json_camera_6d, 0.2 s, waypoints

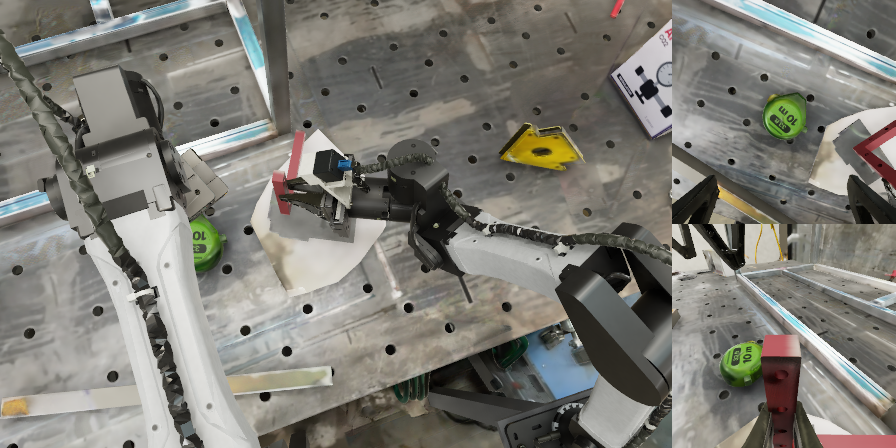R -65 -45 692, -98 -9 19, 14 -95 29, 16. L -202 -12 593, -23 9 97, 73 -65 24, 93. Camera 743, 6 -28 -96
{"right": {"position": [-0.065, -0.045, 0.692], "rotation": [-0.152, -0.311, -0.938, 0.145, -0.946, 0.291], "gripper": 0.016}, "left": {"position": [-0.202, -0.012, 0.593], "rotation": [-0.648, -0.757, -0.082, 0.726, -0.646, 0.235], "gripper": 0.093}}

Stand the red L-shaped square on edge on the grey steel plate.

{"right": {"position": [-0.065, -0.043, 0.708], "rotation": [-0.122, -0.302, -0.946, 0.136, -0.949, 0.285], "gripper": 0.000}, "left": {"position": [-0.202, -0.012, 0.593], "rotation": [-0.648, -0.757, -0.080, 0.726, -0.647, 0.234], "gripper": 0.093}}
